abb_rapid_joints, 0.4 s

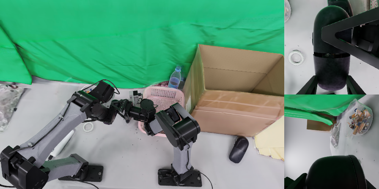R joints 32 109 34 70 -41 79, 297 97 133, 28 96 -6, 10 -9 -99, 77. L joints -28 70 64 -67 0 -16, 223 118 168, 25 -12 -96, -21 -97 6, 48. Camera -109 -40 877, 55 0 -84, 4 -100 2
T_ROB_R: MoveAbsJ [32.4,108.8,34.0,70.1,-41.2,79.0], vmax, fine, tool0;
T_ROB_R: g_MoveTo 76.5;
T_ROB_L: MoveAbsJ [-28.3,69.6,63.7,-67.2,-0.2,-16.0], vmax, fine, tool0;
T_ROB_L: g_MoveTo 48.0;

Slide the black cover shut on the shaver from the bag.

T_ROB_R: MoveAbsJ [31.8,109.7,34.7,71.3,-43.5,79.1], vmax, fine, tool0;
T_ROB_R: g_MoveTo 35.9;
T_ROB_L: MoveAbsJ [-29.8,67.6,62.1,-66.2,-1.6,-17.5], vmax, fine, tool0;
T_ROB_L: g_MoveTo 45.7;
